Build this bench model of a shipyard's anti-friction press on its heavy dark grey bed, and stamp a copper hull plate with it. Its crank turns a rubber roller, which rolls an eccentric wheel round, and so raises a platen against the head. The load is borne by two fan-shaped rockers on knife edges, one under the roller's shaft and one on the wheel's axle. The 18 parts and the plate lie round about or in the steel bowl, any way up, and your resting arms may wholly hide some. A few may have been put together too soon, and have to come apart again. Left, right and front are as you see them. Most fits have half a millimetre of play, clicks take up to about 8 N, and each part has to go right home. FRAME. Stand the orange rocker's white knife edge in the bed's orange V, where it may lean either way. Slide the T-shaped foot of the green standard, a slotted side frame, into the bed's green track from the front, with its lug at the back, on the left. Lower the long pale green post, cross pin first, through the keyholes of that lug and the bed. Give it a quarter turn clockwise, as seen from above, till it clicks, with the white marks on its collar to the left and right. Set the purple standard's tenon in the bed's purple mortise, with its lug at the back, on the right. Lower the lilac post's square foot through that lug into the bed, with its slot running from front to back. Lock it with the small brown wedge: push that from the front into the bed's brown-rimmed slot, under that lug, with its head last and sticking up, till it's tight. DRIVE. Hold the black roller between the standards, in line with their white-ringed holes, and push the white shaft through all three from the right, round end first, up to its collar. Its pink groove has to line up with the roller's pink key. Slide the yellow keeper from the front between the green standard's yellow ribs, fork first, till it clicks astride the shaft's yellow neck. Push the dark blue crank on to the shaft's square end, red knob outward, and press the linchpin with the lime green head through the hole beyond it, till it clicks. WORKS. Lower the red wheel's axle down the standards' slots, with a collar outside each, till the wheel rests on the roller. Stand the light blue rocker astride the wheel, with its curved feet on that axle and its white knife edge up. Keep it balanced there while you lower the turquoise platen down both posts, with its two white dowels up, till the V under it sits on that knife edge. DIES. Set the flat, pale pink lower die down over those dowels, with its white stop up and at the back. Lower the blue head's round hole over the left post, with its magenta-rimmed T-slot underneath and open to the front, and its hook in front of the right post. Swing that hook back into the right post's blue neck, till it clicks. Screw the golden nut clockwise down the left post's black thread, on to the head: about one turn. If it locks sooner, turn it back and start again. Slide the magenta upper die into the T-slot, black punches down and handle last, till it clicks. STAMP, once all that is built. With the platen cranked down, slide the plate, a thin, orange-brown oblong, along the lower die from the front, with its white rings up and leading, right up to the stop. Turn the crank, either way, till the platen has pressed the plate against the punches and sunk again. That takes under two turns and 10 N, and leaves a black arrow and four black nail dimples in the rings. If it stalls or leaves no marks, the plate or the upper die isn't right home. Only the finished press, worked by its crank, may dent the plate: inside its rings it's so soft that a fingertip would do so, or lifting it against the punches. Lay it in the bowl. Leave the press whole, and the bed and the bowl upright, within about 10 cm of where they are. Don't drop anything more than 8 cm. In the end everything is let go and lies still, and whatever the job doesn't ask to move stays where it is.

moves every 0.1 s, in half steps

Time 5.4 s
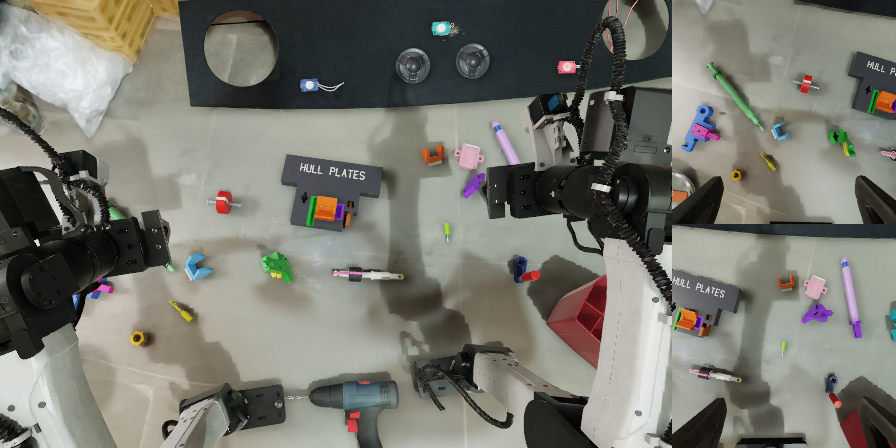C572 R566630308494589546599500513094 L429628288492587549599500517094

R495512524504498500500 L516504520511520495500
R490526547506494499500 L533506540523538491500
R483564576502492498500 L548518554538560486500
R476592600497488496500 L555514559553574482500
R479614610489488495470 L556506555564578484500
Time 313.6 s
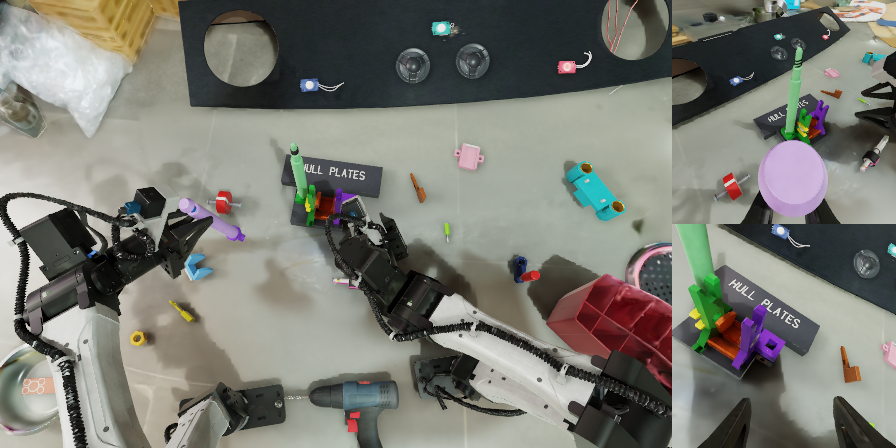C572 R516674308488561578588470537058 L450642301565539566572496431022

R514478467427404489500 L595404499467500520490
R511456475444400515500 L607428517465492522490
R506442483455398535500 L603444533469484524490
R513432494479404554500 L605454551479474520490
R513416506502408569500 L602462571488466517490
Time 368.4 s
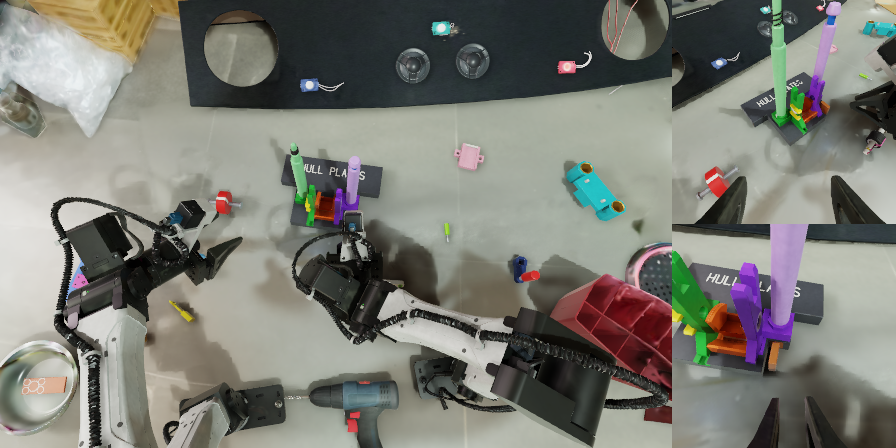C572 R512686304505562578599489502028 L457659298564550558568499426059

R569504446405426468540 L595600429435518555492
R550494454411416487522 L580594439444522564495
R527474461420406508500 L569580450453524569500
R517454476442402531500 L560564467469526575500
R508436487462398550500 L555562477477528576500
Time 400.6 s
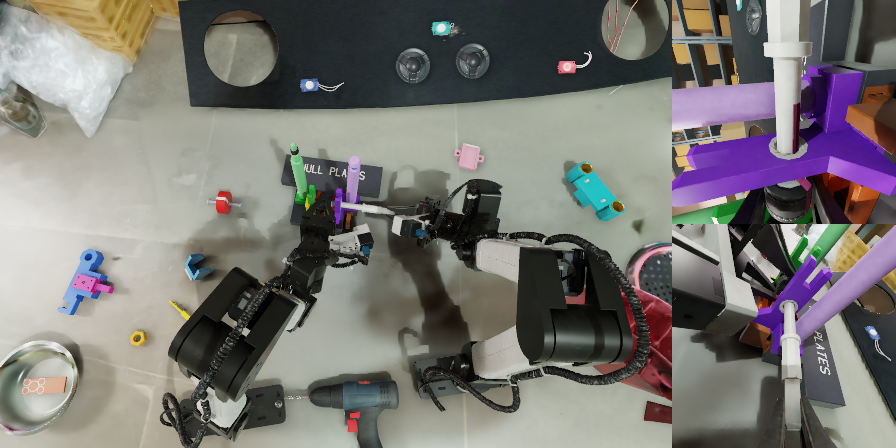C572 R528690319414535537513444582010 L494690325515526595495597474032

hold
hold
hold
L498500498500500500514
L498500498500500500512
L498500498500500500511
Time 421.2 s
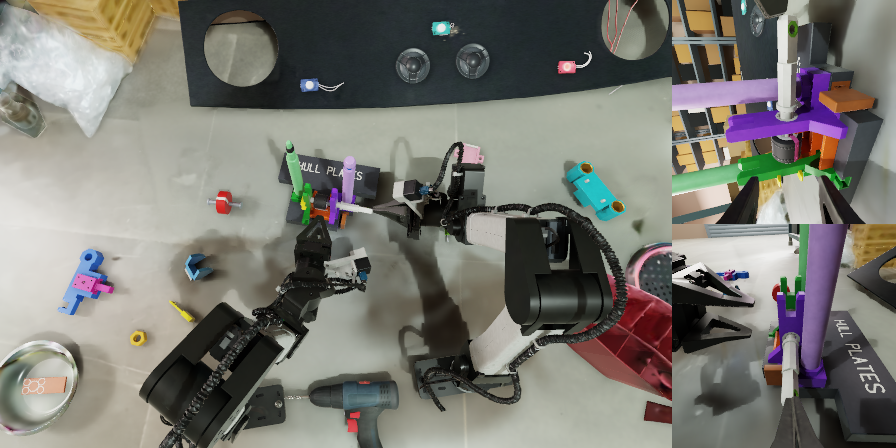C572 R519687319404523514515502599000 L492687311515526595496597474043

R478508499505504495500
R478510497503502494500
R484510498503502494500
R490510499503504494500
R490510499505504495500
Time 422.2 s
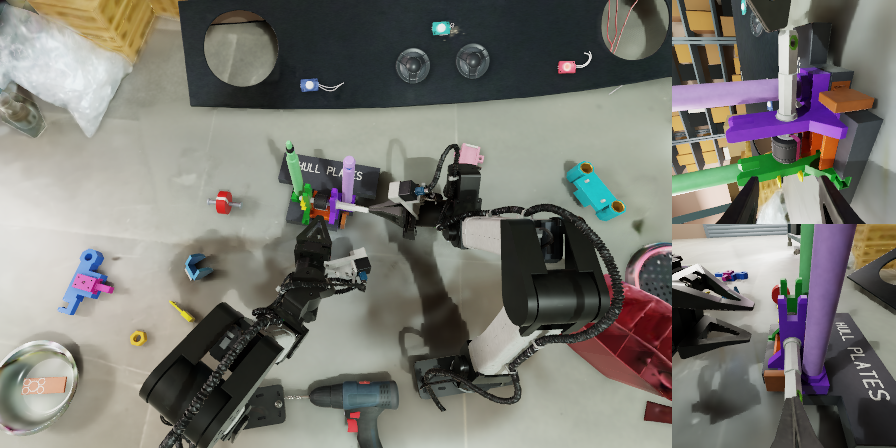C572 R518687319404522515516502599000 L492687311515526595496597474043

R490508499
R490508499
R490508497
R490508497
R490508497
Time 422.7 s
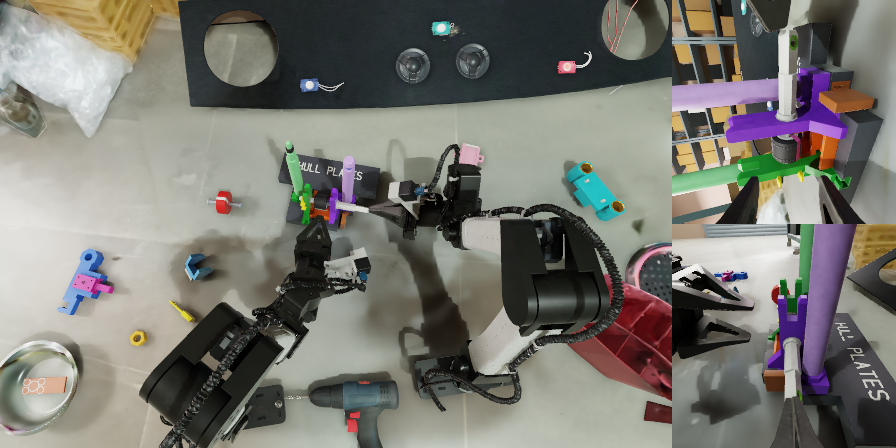C572 R518687319404522515516502599000 L492687311515526595496597474043

R505514489499500494500
R521520480495500493500
R535522480495500493500
R550518484493504493500
R552504500498506496500
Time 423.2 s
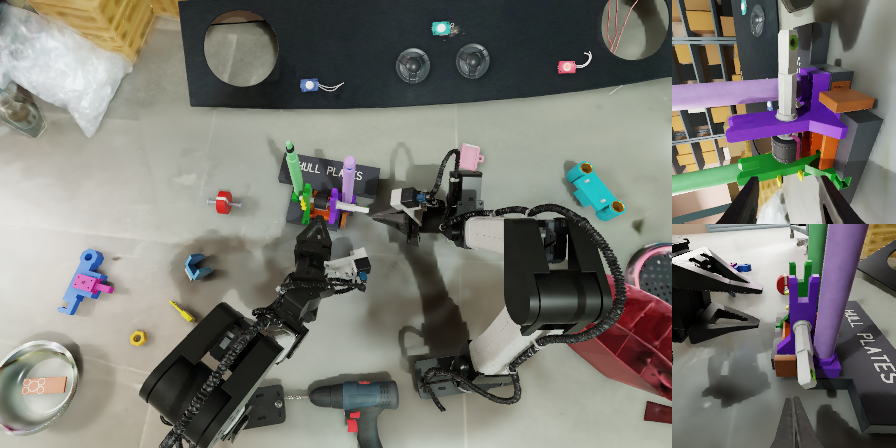C572 R521691316404526514516504599000 L492687311515526595496597474043

R549494512504508498500
R531488512504504500500
R519490506
R512488503
R512488503
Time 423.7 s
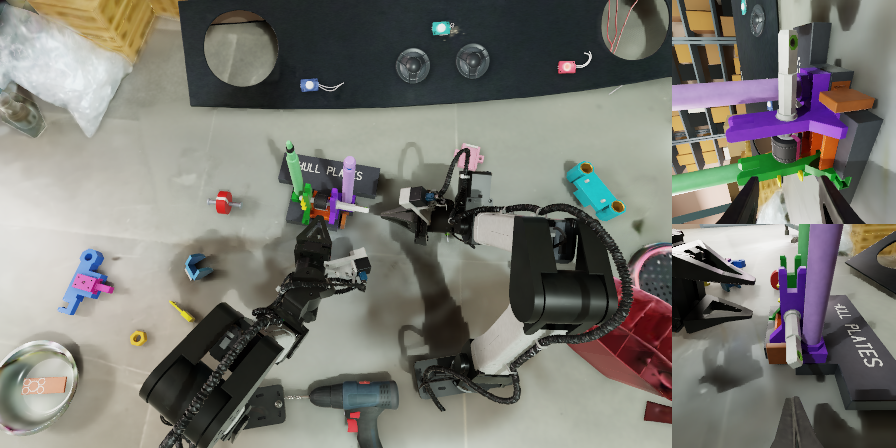C572 R524691317405527517518503598000 L492687311515526595496597474043

R511488505
R511488505
R509488505
R506490503
R502492500
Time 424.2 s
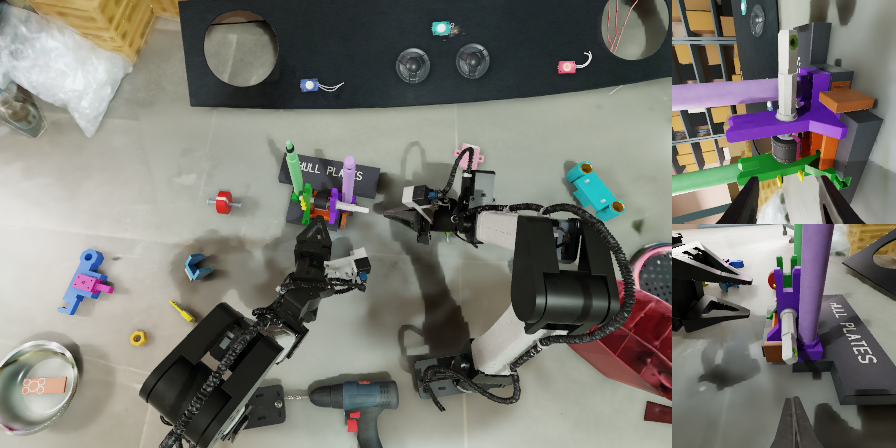C572 R526691317405527517519503598000 L492687311515526595496597474043

R500492500
R500494500
R500496500
hold
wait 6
R517488492494508497500 L485524478484498498500
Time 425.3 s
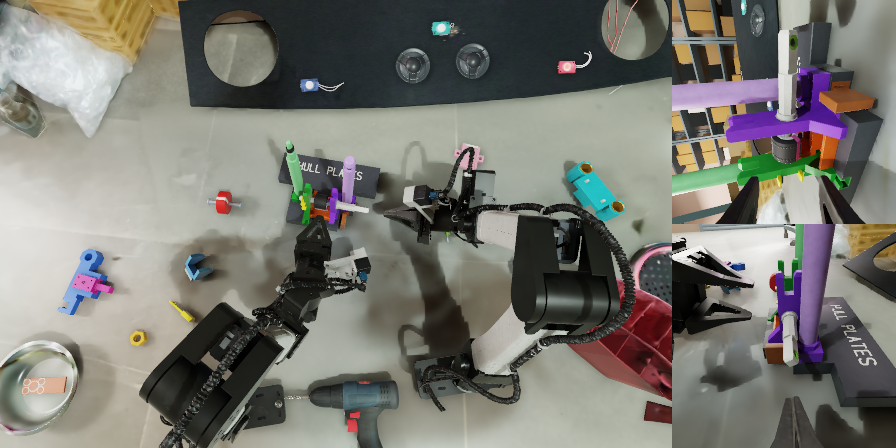C572 R526690317405526517519503598000 L492687311515526595496597474043

R536480482484516496500 L469546456468496496500
R561446477479530493540 L437560426449486490500
R574426471471538490540 L415574405433480484500
R571406478471538488540 L399568399426468475481
R564398488471536488521 L392570398421458468481
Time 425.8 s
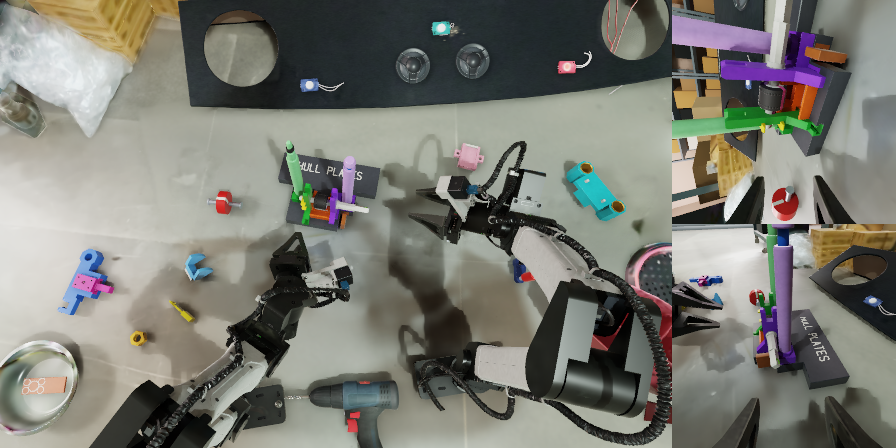C572 R539670317411528535537500593051 L480686301510542590513589457030

R548406504475530489513 L399566403422452464490
R539412513481524490500 L404564408422448462500
R527440513487516490500 L417552421428444459500
R520460517491512493500 L426532433437440458500
R513490512489510495500 L433526437443438457500
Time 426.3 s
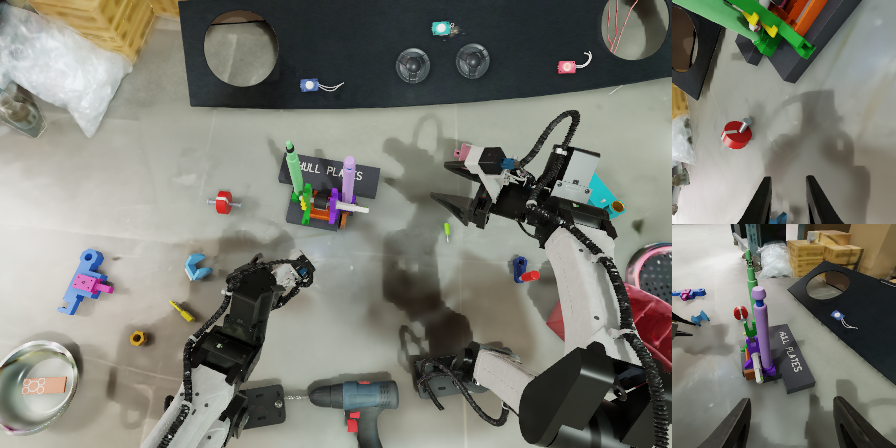C572 R545651319416530544546497589059 L462687291495567574552565444025

R509506507489508495500 L437522440445436457500
R507512505489508495500 L441520440449432457500
R507512507491506495500 L445518443452432460500
R509510507493506493500 L448522443452430460500
R509510507493506493500 L449524441452428460500
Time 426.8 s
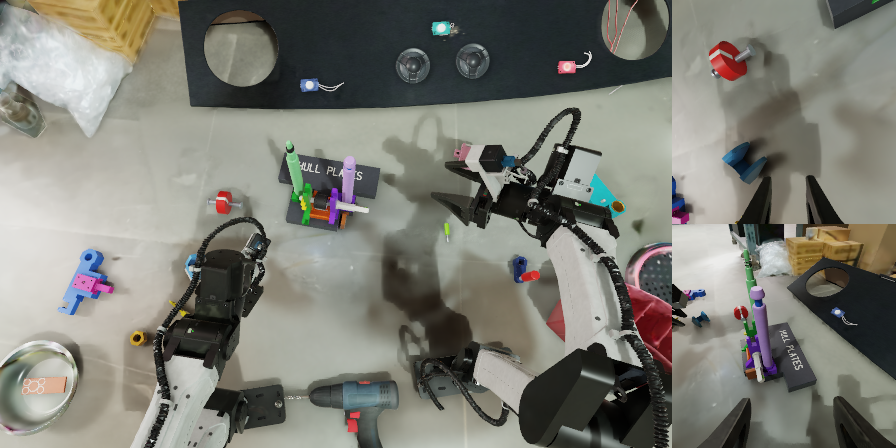C572 R545651319416531544547500588059 L451686287486581556583541461025

R507508507495506495500 L450522444456426462500
R505508505496504498500 L452518444458426463500
R503506504 L454518444460426463500
R502504502 L454518444462424463500
L458518447464424463500
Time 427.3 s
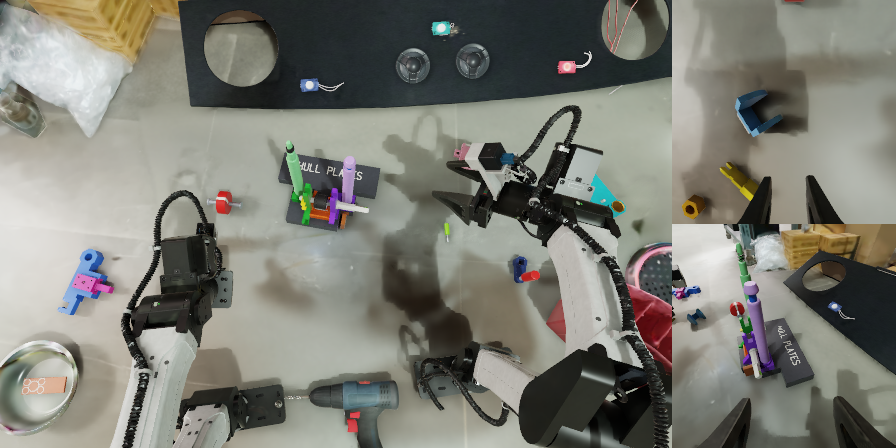C572 R546652320418534546549500587059 L437687281482593532598517506025

L460516447464424463500
L460516447466422464500
L460516447468422466500
L458520447470422466500
L458522447470424466500
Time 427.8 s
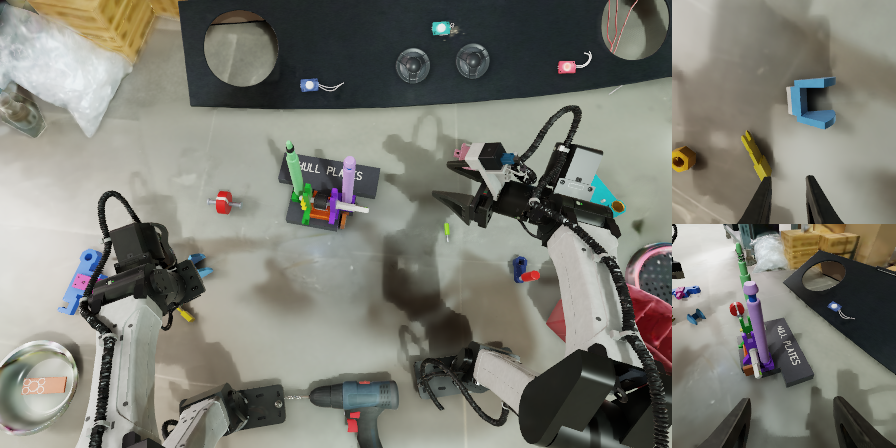C572 R546652320418534546549500587059 L424689277487598514585504552025

L462524449474432469500
L470524452475440471500
L485522458479458475500
L497520461481470477500
L510514467484484482500
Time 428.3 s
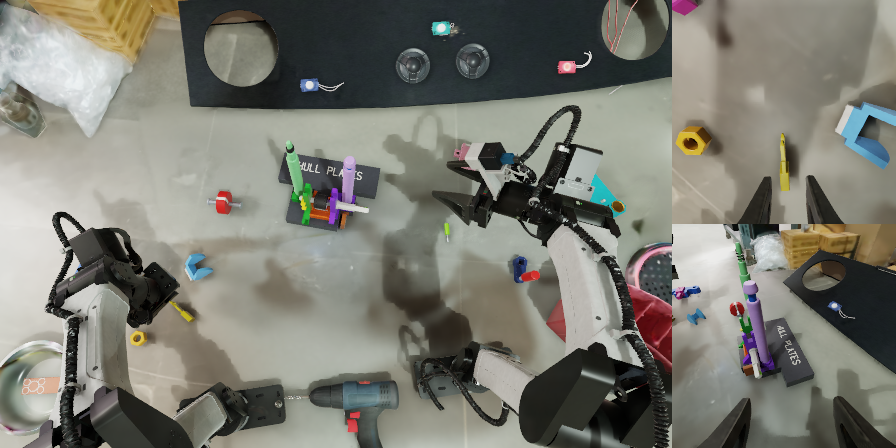C572 R546652320418534546549501587059 L414693273493600505565501576025

L518510472486490484500
L521506476486494484500
L521506476486496484500
L521506476486496486500
L521506474486496486500
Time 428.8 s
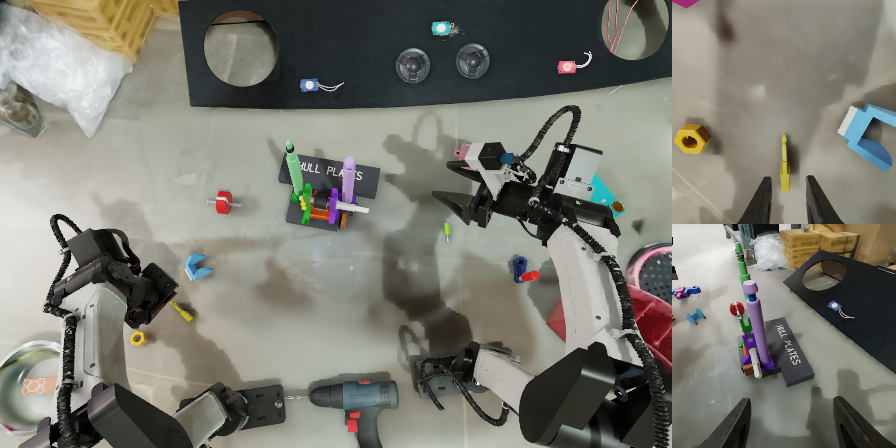C572 R546652320418534546549501587059 L414693272495600504564500577025

L519506476488496486500
L517504480489498489500
L512502485493498493500
L509500489494500497500
L505500495
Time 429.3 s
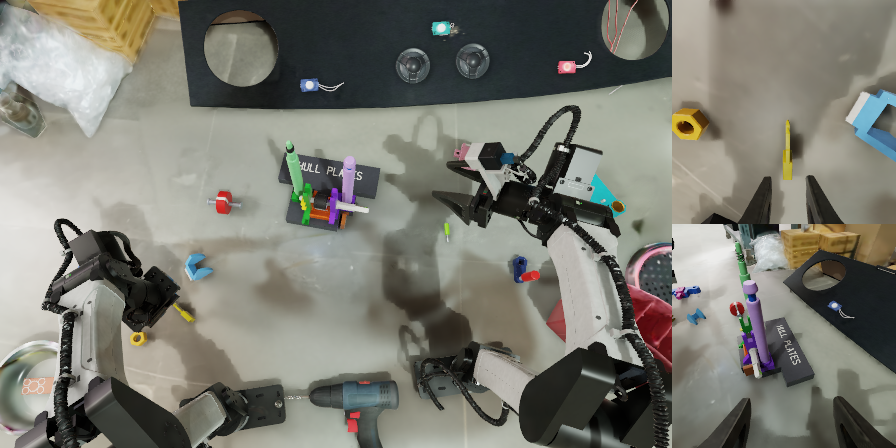C572 R546652320418534546549501587059 L416694270500600499562501578025

hold
hold
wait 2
L495516507506502503500
L490532515511504505500
L492544513509504505500
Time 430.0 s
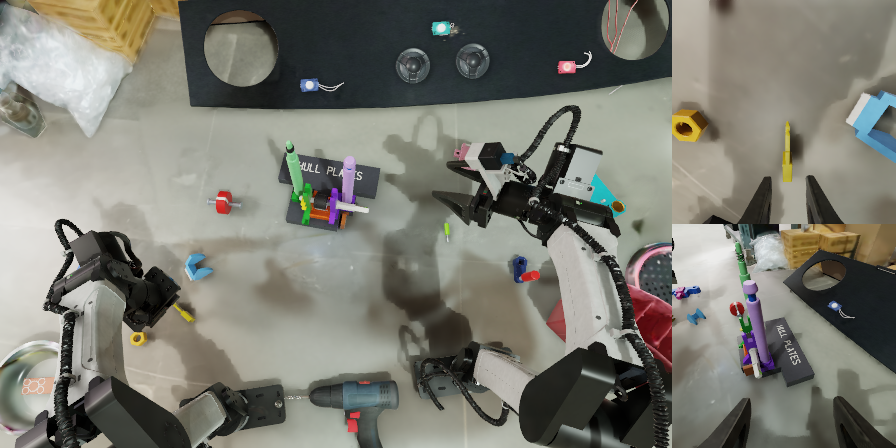C572 R546652320418534546549501587059 L416695270499600500562500578025

L497554508507504505500
L499552506506504503500
L497548508506504503500
L498544504504504502500
L502544498502504500500
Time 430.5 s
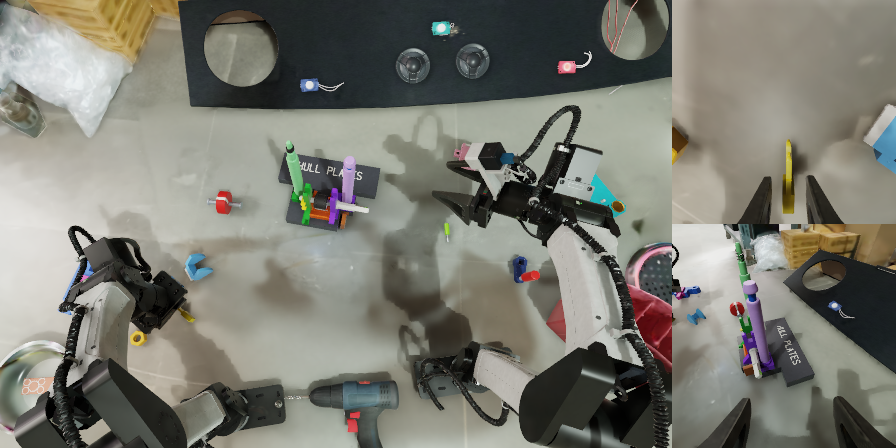C572 R546652320418534546549501587059 L417703269499600500562500578025

L502534498
L502524500
L500514504
L500512502
L502514500
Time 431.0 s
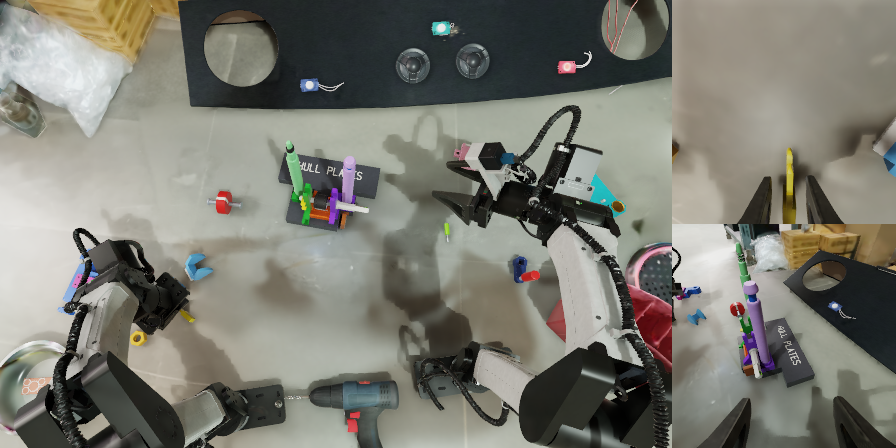C572 R546652320418534546549501587059 L417705269499600500562500578025

L502510500
L502506502
L500502504
hold
hold
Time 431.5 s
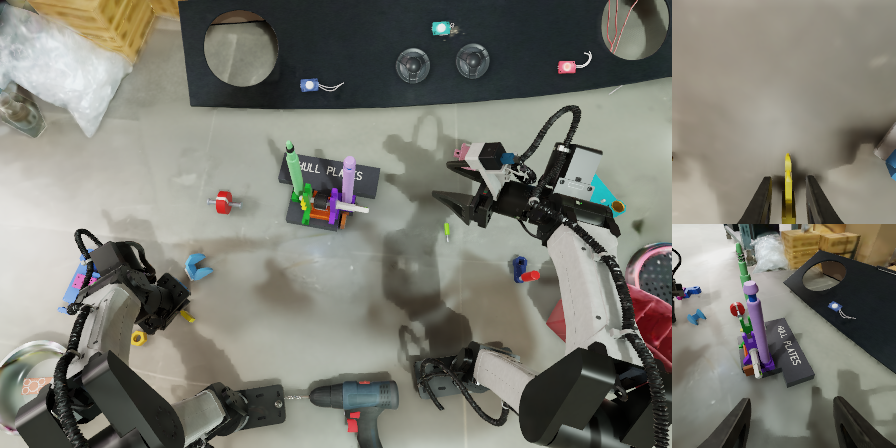C572 R546652320418534546549501587059 L417706270499600501563500577025

L502502496
hold
hold
hold
hold
L500500500498500500475
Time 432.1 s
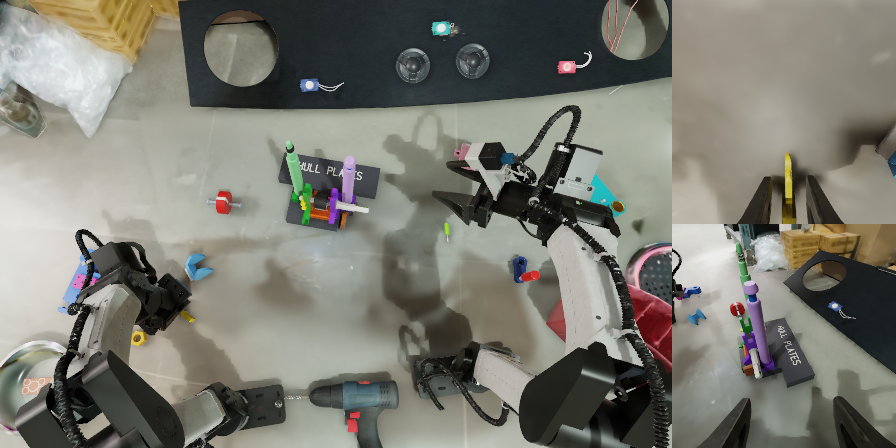C572 R546652320418534546549501587059 L417706269499600501563500577017

L500500500498500500475
L500500500498500500491
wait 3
L503488492496498498498
L510478483493498495498
L510456483493498495497
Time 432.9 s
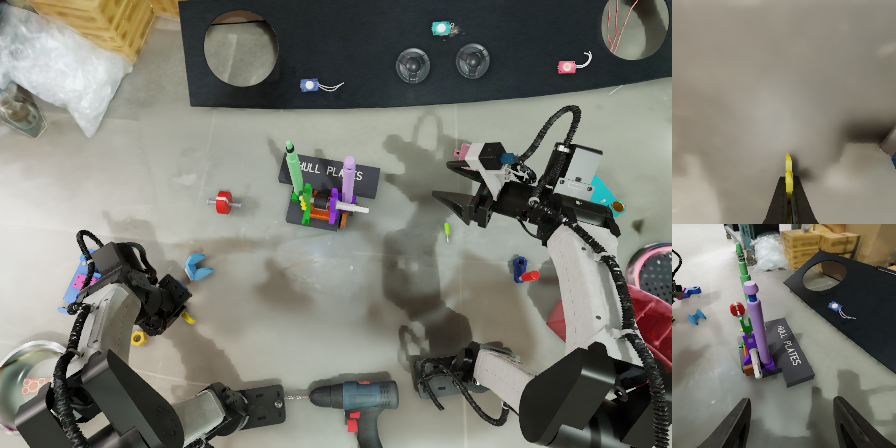C572 R546652320418534546549501587059 L418706268501600499563500577004

L507434489494500497497
L496428503504500502497
L490428513509500507497
L495450507507500505497
L500466502
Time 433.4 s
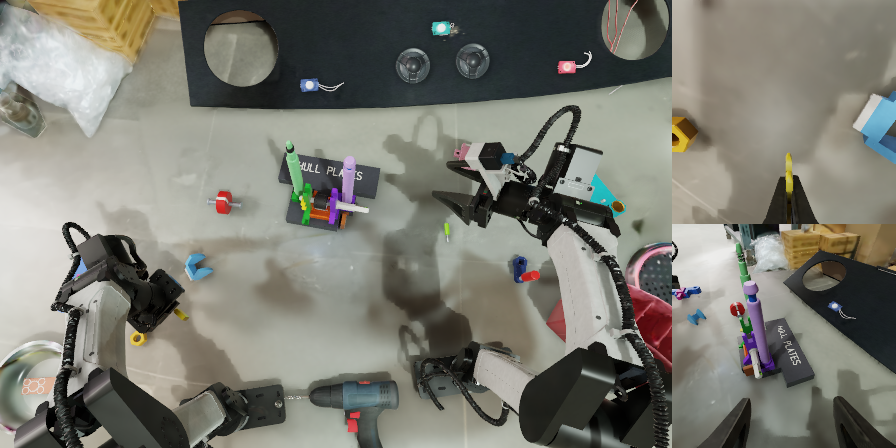C572 R546652320418534546549501587059 L417698269500600500563500577004

L500476498
L500476500
L498476502
L498480504
L498486502
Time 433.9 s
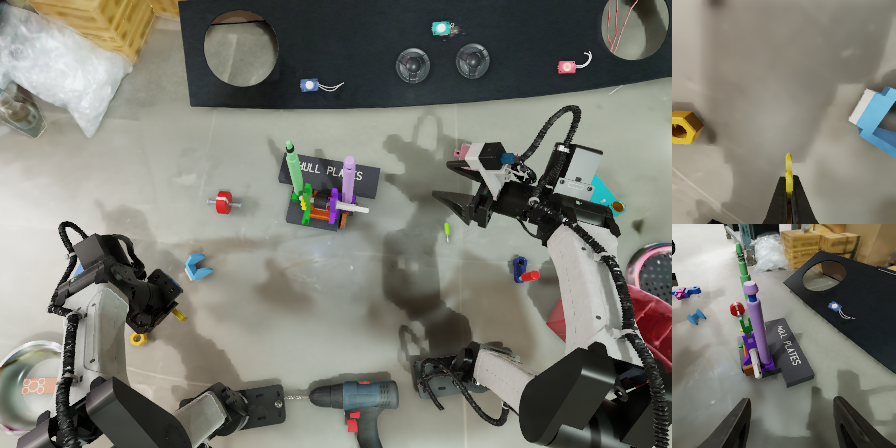C572 R546652320418534546549501587059 L417695269500600501563500577004

L500494500
hold
hold
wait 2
R482490496485504510500 L515484512508496499497
R465480494471508521500 L532468522516492498497
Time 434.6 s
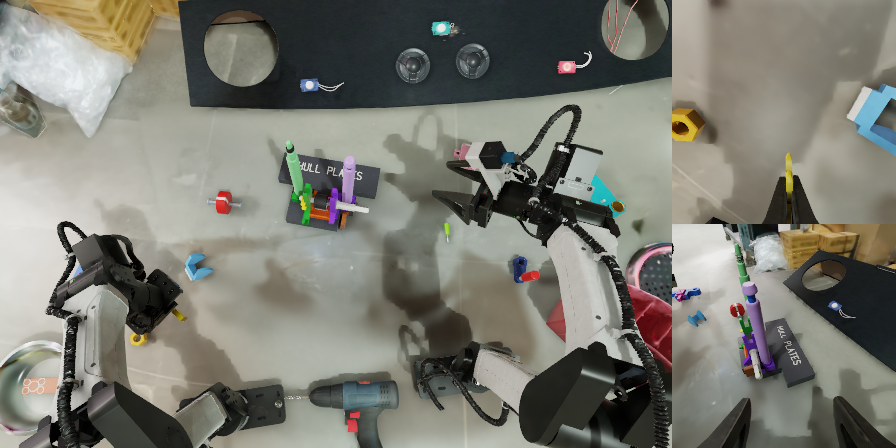C572 R545652320418534545550505587059 L417694269499600502563499577004

R440464481455512537467 L559438545541488495497
R419446468446514546467 L583418564559484493497
R418434464444514550482 L596410570572482485497
R423430468441514553500 L598418570576480475497
R433438474439512553500 L592428570575482465497
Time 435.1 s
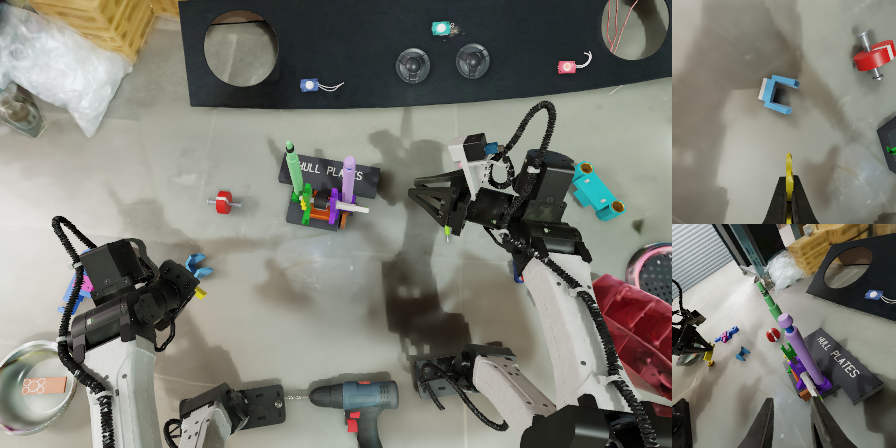C572 R530646313412526539547546575026 L433676279501591541560467573004

R435444474437510553500 L585426577579486461497
R437440474439506553500 L583418579582492458497
R437436474441502551500 L583408581584496454497
R437434474441498551500 L583398581583506450497
R437434474444494550500 L585390579583512448497
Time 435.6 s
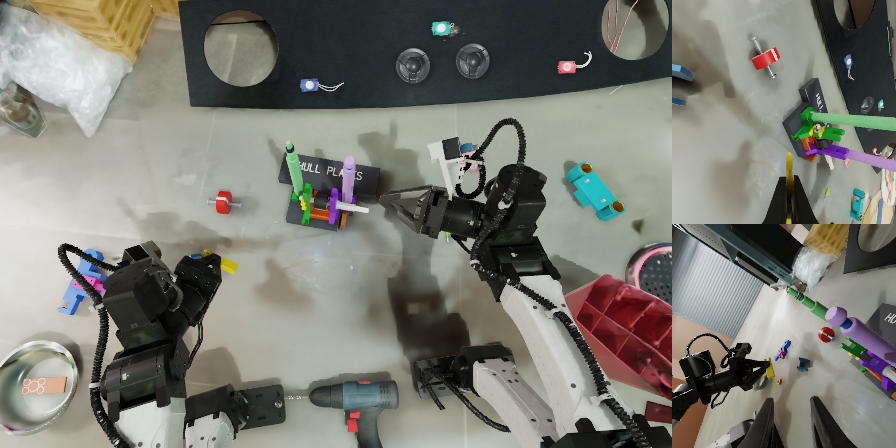C572 R517641306405513529526585546026 L449662289518562576545426550004

R435436474444488546500 L588382573583522446497
R432438476447484542500 L593372566583530446497
R433450484453484535500 L596366558581540447497
R437466490458484527500 L601360551579546449497
R450480498472488519500 L605370547570552452497
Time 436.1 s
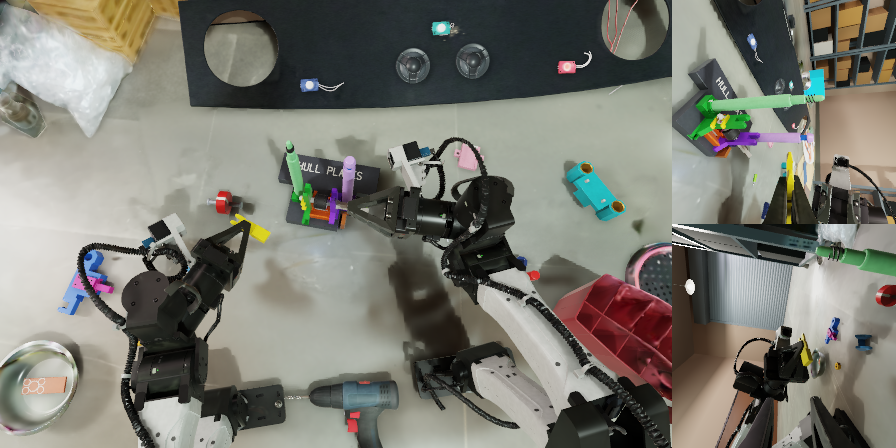C572 R504637301401501513503599514026 L466646299546519587523403510004

R461486505482494512500 L608388541558556457497
R477482507495500507500 L598410536545552463497
R487478506501504506500 L587422531534544472497
R493474507507506507500 L562424520530532482497
R495474509507506505500 L546430518526522487497
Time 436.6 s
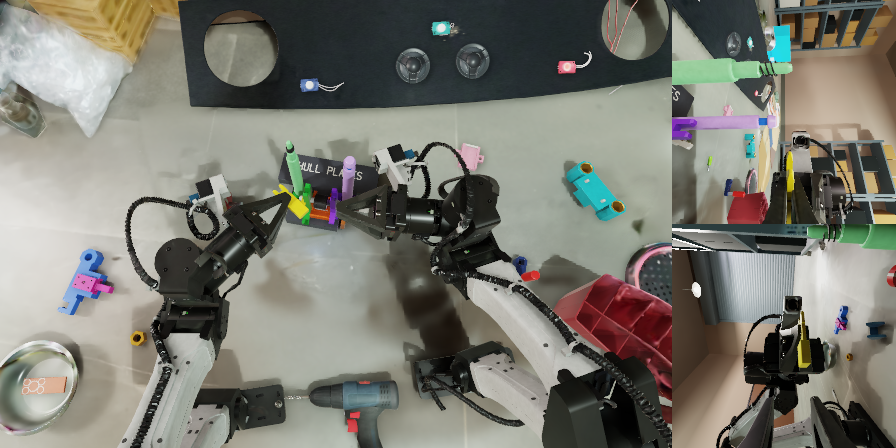C572 R500638300400500509500600506026 L481641309568502573505400498004

R495476509507506505500 L527444507523514491497
R495480509507506505500 L518460502519508494497
R495480507508506503500 L510468499517506496497
R497484510506506503500 L510470499515504496497
R499488510504506502500 L508470499515504496497
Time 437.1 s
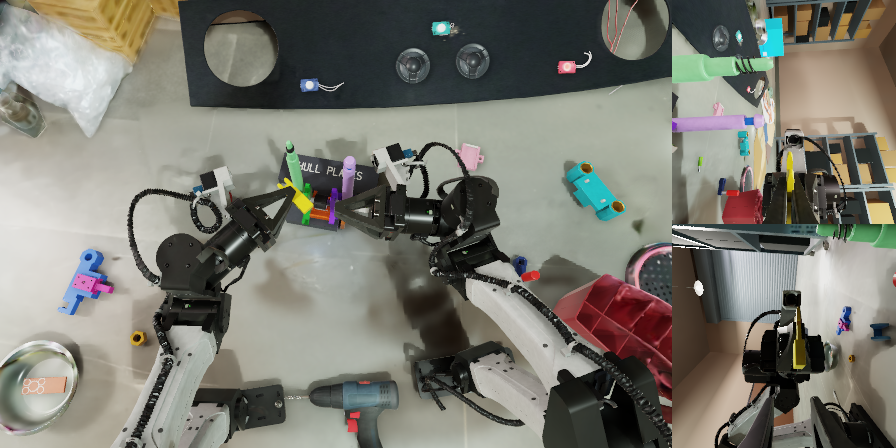C572 R500637300400498509499600507026 L483639309571499571503400496004

R501488510504506502500 L508470501515504496497
R499488506 L506472501514504498497
R500492504 L504474500514502498497
R500494502 L502478498512502499497
L502484498510500499497
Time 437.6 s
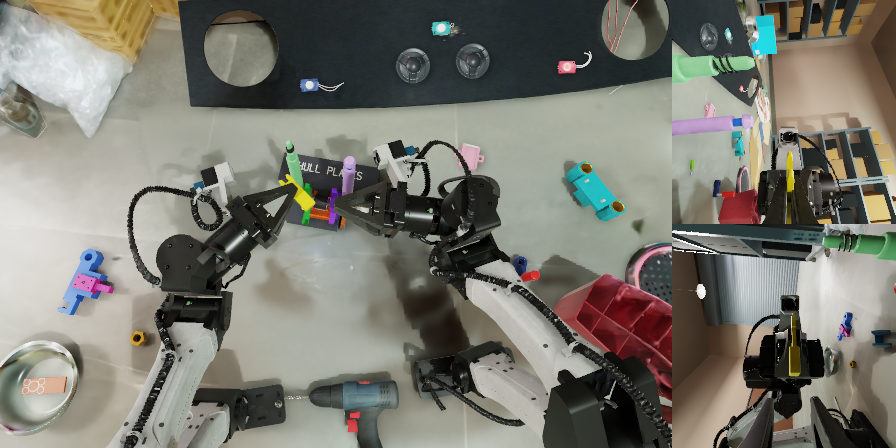C572 R500636302401497511498600509026 L484636309572494569501400490004

L500492498
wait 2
L498506502
L498508502
L498506502
L498506502
L498506502
L498506502
L498506502
R483496504504500500500 L500506500
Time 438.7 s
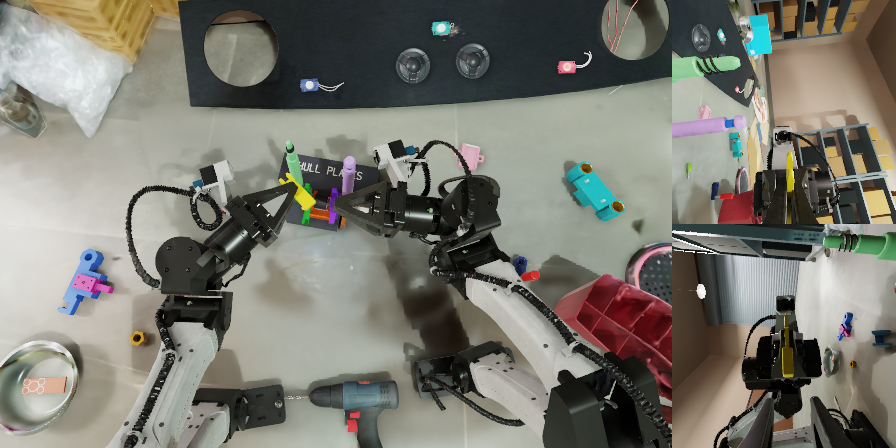C572 R499635302401497511498600509026 L484634309572492569501401487004

R467492508508502501500 L500506500
R457494509508502501500 L500506500
R458502513506504501500 L500506500
R464508514504506500500 L500506500
R466508514502506498500 L500506500
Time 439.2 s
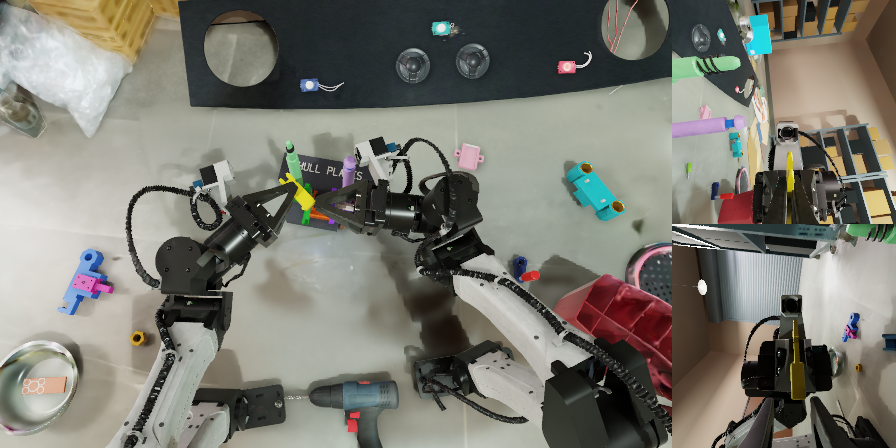C572 R492634301401496510497599510026 L484634309572492569501401487004

R467506510504504498500 L500506500
R469504508504502498500 L500506500
R479510509 L500506500
R487512508 L500506500
R495512507 L500506500
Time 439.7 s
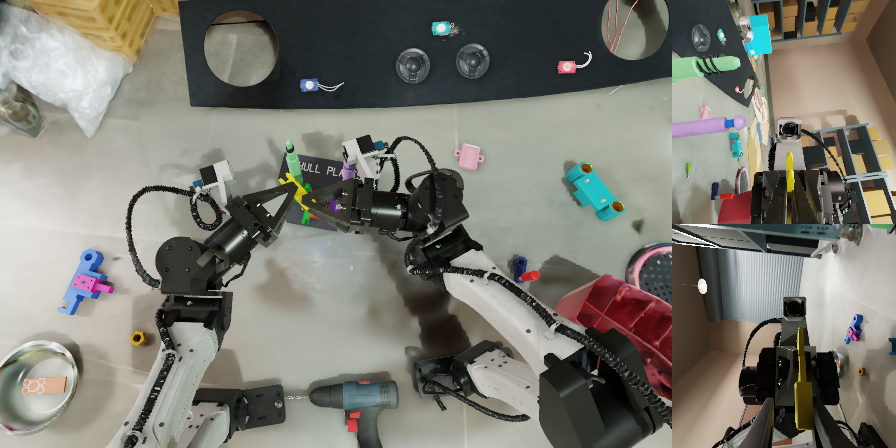C572 R487633302401496509497599511026 L484634309572492569501401488004

R497512506 L500506500
R497512506 L500506500
R495512505 L500504500
R498510504
R498508502
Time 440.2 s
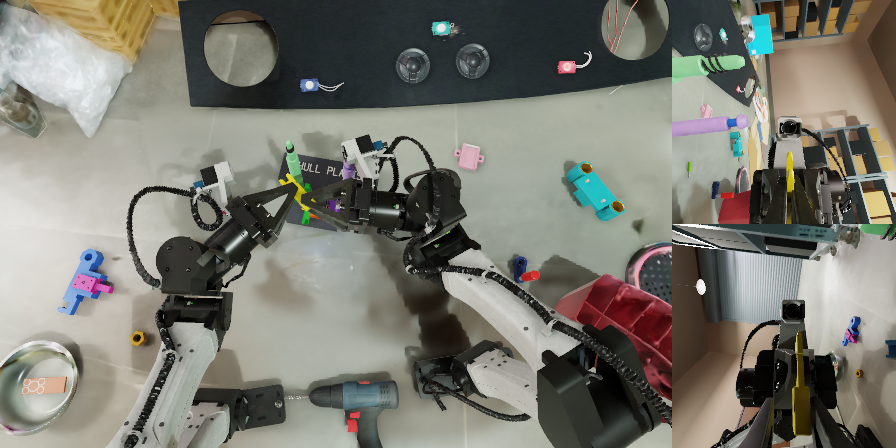C572 R487634302401496510498599512026 L484635309572493569501401489004

hold
hold
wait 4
R500504500496498500500
R500506500
R500508500494498499500
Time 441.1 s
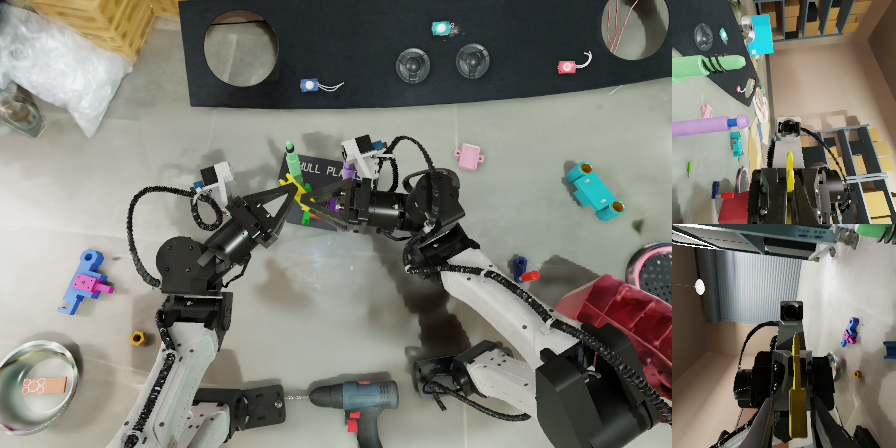C572 R487635303401497511498599512026 L484635309572493569501401489004

R500508498494498501500
R500506498494498501474
R500504498494498501474
R500502496496498502491
R502500496496498502492
R502500496496498502492
R500500496
R500500496
R500500496
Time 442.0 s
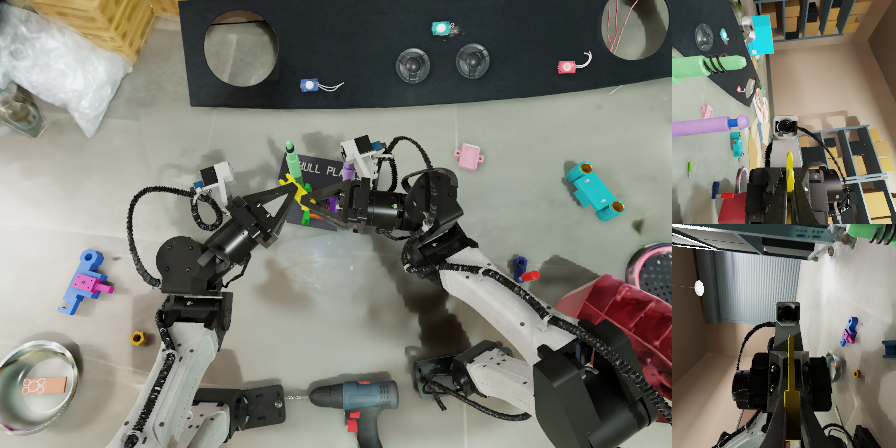C572 R487636303401497511498599511009 L484635309572493569501401489004

R502500496
R502500496
R502500496
hold
L500500500500500500515
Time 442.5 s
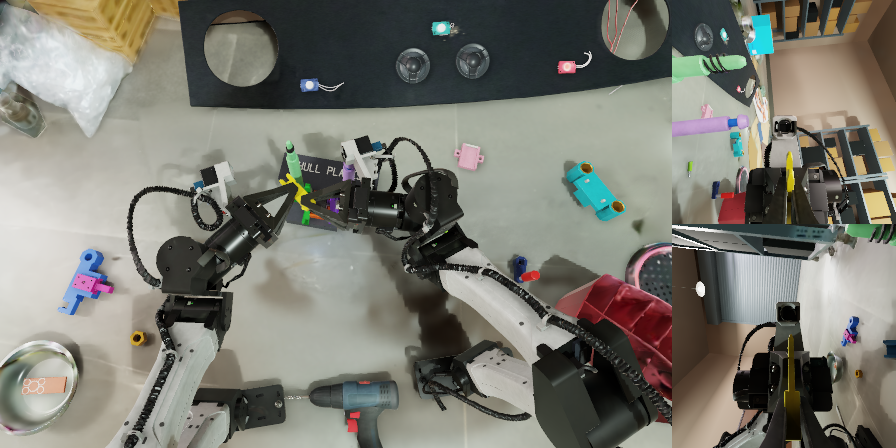C572 R487636303401497511498599510009 L485635309572493569501401489005

L500500500500500500515
L500500500500500500512
hold
R500502498506500499492
R500502498506500499492
R500502498506500499492 L490502485500504500500
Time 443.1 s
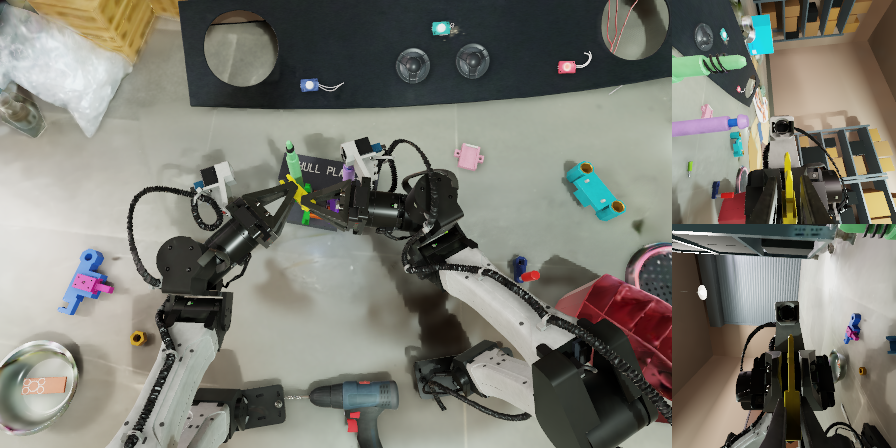C572 R487636303401496511497600507009 L485635309572493569501401489017

R500500498506500499492 L480504469500506500500
L465504455500506500500
L454494444504506500500
L460490451504504500500
L470492462502502498500
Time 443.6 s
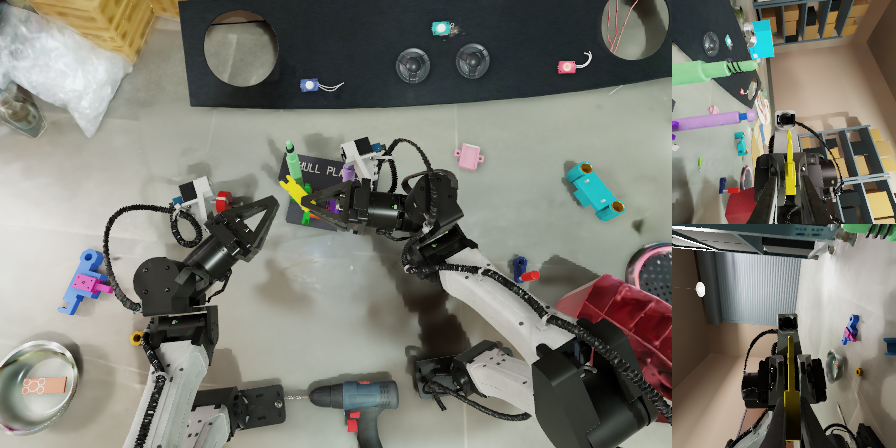C572 R487636303401497510498600509009 L476636303571492571502401487017

L489496474
L496500483496506498500
L499496488498506498500
L499494490
L499494490
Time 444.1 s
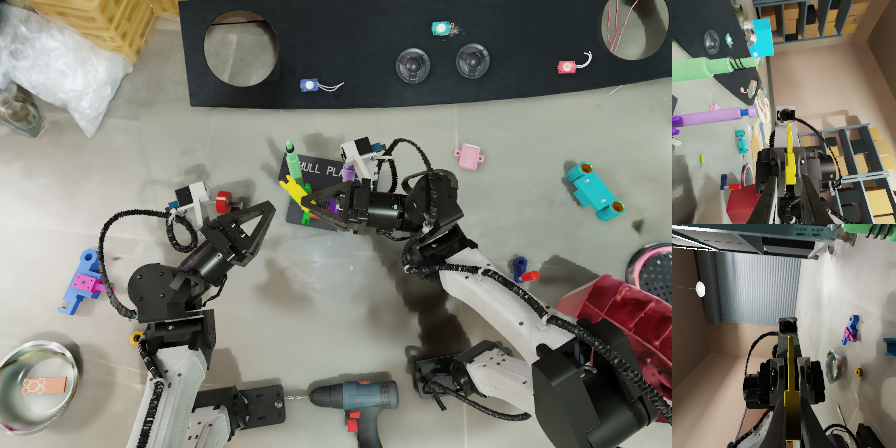C572 R487636303401497510498600509009 L476637302571493570502401487017

L499494490
L499494492
L501494494
L500498496
hold
